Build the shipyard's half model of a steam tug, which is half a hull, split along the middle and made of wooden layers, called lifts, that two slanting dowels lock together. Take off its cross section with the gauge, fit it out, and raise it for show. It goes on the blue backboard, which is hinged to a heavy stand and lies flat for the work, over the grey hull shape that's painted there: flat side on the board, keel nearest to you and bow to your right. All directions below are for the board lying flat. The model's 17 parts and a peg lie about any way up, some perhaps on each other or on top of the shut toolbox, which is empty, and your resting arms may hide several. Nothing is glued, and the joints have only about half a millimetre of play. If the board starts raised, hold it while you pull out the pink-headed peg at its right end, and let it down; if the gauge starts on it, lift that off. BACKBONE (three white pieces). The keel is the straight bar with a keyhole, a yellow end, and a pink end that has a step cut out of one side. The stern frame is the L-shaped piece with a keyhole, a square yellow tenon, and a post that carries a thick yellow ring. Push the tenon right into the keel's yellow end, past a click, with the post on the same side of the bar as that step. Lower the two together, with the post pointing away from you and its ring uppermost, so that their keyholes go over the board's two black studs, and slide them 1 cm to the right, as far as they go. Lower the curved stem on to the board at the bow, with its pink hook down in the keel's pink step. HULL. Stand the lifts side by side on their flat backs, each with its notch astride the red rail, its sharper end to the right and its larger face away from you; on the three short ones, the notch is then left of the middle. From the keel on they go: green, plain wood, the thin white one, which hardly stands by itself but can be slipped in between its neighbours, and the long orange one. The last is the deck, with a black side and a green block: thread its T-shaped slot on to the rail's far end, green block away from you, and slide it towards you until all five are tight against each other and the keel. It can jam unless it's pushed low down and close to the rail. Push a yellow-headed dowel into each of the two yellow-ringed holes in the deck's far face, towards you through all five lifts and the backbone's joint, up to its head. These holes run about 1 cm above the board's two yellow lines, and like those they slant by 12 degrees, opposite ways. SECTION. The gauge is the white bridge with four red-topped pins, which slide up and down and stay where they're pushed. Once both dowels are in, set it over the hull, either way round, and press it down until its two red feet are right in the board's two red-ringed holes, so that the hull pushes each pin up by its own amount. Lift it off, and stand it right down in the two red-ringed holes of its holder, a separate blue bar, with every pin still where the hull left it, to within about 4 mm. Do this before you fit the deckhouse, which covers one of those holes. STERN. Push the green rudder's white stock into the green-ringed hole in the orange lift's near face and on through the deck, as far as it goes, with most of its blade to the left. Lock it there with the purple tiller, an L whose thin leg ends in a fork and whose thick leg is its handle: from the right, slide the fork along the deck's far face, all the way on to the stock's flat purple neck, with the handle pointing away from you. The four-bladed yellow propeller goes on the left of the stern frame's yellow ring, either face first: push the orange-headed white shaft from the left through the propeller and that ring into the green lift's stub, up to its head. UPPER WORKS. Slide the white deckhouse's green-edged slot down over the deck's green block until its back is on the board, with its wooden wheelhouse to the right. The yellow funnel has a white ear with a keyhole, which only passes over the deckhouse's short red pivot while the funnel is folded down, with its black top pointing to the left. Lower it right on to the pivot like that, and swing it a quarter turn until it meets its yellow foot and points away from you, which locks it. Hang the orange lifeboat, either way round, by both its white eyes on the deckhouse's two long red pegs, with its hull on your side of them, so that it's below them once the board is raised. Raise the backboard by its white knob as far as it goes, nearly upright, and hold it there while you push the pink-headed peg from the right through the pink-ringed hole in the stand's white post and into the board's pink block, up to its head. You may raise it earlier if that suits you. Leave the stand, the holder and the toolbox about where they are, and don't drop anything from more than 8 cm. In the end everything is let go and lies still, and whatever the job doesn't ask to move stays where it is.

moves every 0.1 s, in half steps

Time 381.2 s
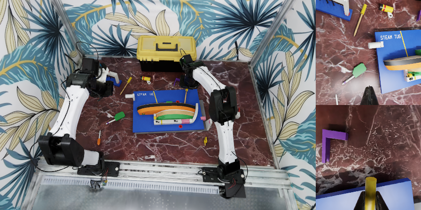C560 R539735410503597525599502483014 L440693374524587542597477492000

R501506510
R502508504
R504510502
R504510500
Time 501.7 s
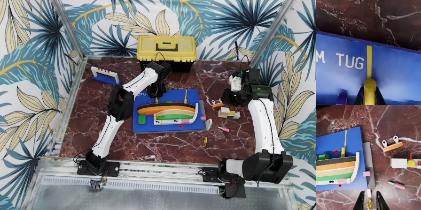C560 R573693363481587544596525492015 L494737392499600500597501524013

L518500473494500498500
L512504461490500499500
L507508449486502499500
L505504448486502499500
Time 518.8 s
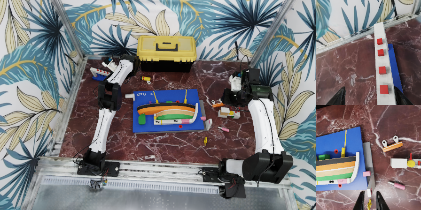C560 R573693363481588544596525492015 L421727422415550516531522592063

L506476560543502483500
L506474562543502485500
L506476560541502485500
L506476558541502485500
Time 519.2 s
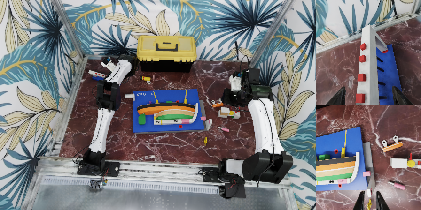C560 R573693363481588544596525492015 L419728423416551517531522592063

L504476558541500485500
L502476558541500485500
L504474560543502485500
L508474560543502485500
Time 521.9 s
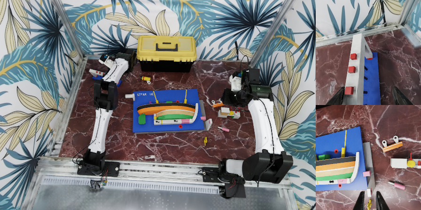C560 R573693363481588544596525492015 L419725431419553526532502595063

hold
hold
L500502498498500500460
L500500498498500500460
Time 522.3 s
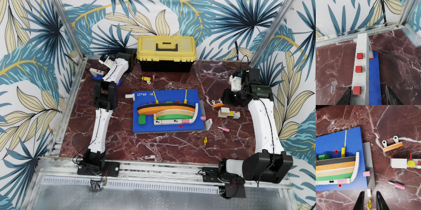C560 R573693363481588544596525492015 L419725431419553526532502595035

L500500500500500500460
L500500500500500500475
L500500500500500500482
L500500500500502500482
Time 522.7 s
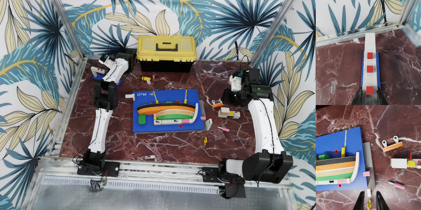C560 R573693363481588544596525492015 L419725431419553526532502595018

L500500500500502500482
hold
hold
hold
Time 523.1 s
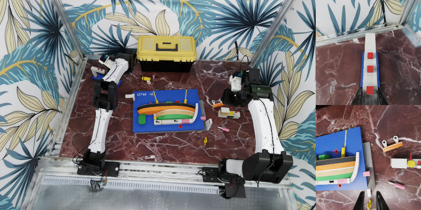C560 R573693363481588544596525492015 L419725431419553526532501595018

hold
L500490498
L500482498
L502468494
L501456488
L522438469498506500490
L539422449498512500490
L579408427498526502490
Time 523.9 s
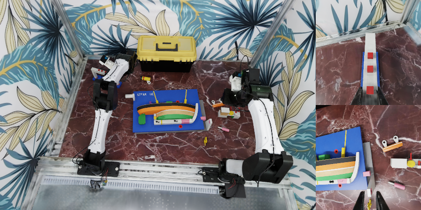C560 R573693363481588544596525492015 L421724426420553526534505594018

L615396418504538500490
L637394425510544497490
L640398439516544495490
L629408444516542495490
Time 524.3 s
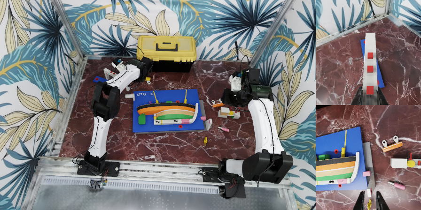C560 R573693363481588544596525492015 L443714412428554543555508583018

L622418438514542495490
L622424434512542495490
L628424432512542493490
L633436421508546495490
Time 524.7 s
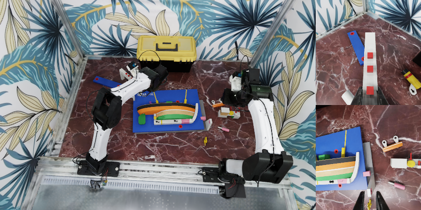C560 R573693363481588544596525492015 L465707401441554560573505568018

L627444422508544495490
L621454422508542497490
L624458428508542493490
L626468428508542493490
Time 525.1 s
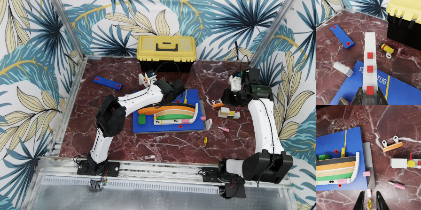C560 R573693363481588544596525492015 L486706388457554572588506548018

L626474428510542493490
L630482427509544491490
L634488429507544492490
L636494431507544492490
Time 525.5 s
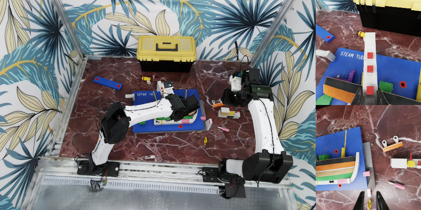C560 R573693363481588544596525492015 L506706374476554581597506525018

L640502433508542493490
L621512448506536494490
L600512463505528492490
L559504488505516490490
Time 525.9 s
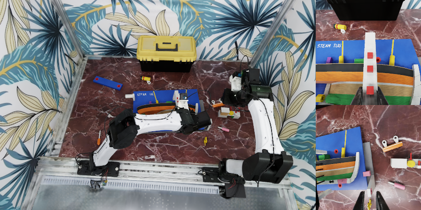C560 R573693363481588544596525492015 L522712364490554583599508507018

L536498502507508488490
L521490509507502490490
L514488507505502492490
L512484507505500492490
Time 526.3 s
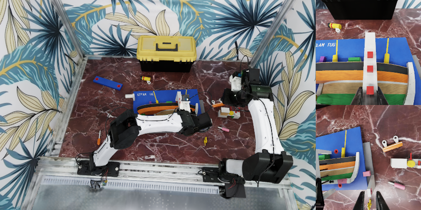C560 R573693363481588544596525492015 L525714364493554584600505505018

L510484507505500492490
L508484507506500494490
L508484507506500494490
L507484508504500494490
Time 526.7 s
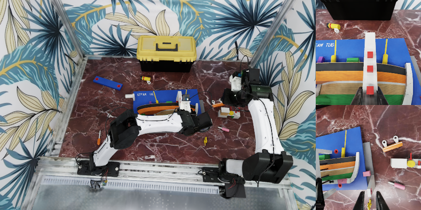C560 R573693363481588544596525492015 L526714364494553584600504504018

L504486506
L502488504
L502488502
L500488502
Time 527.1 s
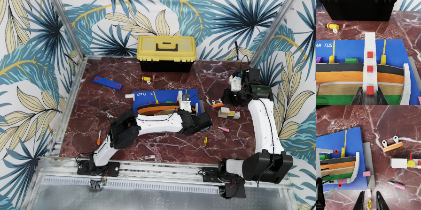C560 R573693363481588544596525492015 L527713364495553585600503504018

L500490502
L500490502
L500490502
L500490502
L500490502
L500490502
L498490502
L498492500
L498494500
L498496500
L498496500
L498496500
L498496500
L498496500
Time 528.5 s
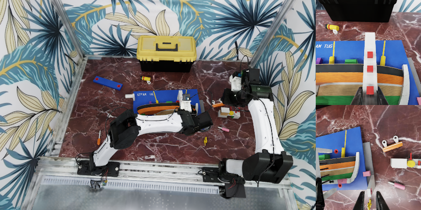C560 R573693363481588544596525492015 L527713364495553585600502504018

L498504502
L496514504
L496516504
L496522504498498500490
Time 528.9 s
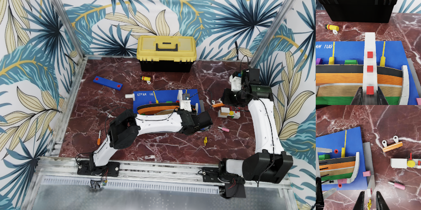C560 R573693363481588544596525492015 L527712365495552585600502504018

L496526502
L496528502
L498534502496498498490
L496540502
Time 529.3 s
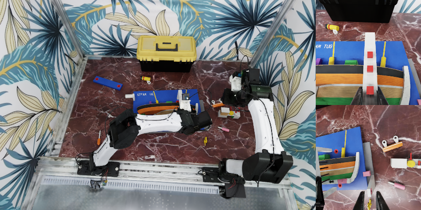C560 R573693363481588544596525492015 L526713365495552585600501505018

L498540502
L498538500
L500532498
L500530498
